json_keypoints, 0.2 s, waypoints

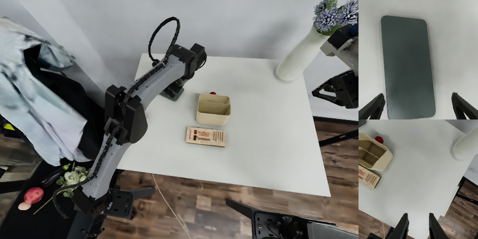R 342 -287 285, 39 16 -91, 50 -86 7, 29. L 494 128 47, 30 39 -87, 89 -45 10, 92. Camera 97 12 614, 38 10 -92, 12 -99 -6
{"right": {"points": [294.7, -306.6, 394.1, 329.3, -266.5, 283.7, 353.9, -308.5, 286.9]}, "left": {"points": [458.7, 81.5, 151.2, 544.2, 103.4, 52.4, 444.7, 153.5, 40.9]}}

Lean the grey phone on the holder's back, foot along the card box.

{"right": {"points": [294.4, -306.9, 393.6, 328.7, -266.4, 283.2, 353.7, -309.1, 286.4]}, "left": {"points": [458.4, 89.7, 138.1, 541.6, 120.6, 39.5, 440.9, 171.9, 35.4]}}
